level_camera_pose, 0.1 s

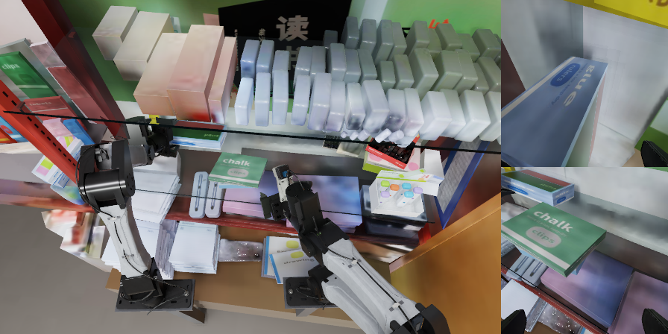R 62 744 389, -33 52 79, 93 0 38, 92. L -286 821 669, 40 49 78, 5 -86 51, 91. Camera 877, -2 85 53, 100 2 0
R516686347467552579593500538092 L428705417540549578505414551091

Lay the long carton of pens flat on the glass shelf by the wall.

L428706416538553576508416554092
